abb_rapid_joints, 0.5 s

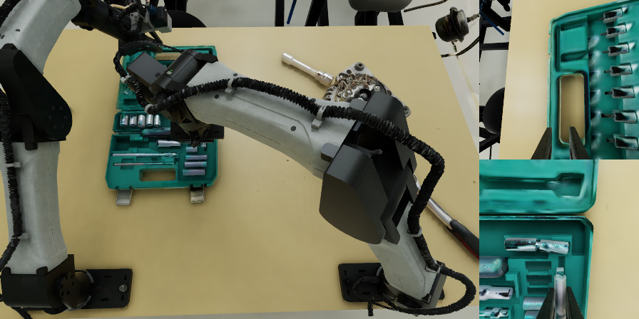R joints 54 136 119 -65 11 52, 317 70 47, 23 0 -97, 2 -100 1, 11. L joints -2 152 144 -63 34 86, 567 194 53, 23 -56 -79, -96 -1 -27, 17. Camera 67 -3 554, 34 -2 -94, -2 -100 1
T_ROB_R: MoveAbsJ [54.0,135.6,118.7,-65.0,10.9,51.8], vmax, fine, tool0;
T_ROB_R: g_MoveTo 10.5;
T_ROB_L: MoveAbsJ [-2.4,152.5,143.7,-63.3,33.6,86.3], vmax, fine, tool0;
T_ROB_L: g_MoveTo 17.3;

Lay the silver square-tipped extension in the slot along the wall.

T_ROB_R: MoveAbsJ [53.9,134.6,118.8,-65.4,11.0,51.8], vmax, fine, tool0;
T_ROB_R: g_MoveTo 5.2;
T_ROB_L: MoveAbsJ [-2.3,151.7,142.6,-60.9,34.1,86.3], vmax, fine, tool0;
T_ROB_L: g_MoveTo 17.0;
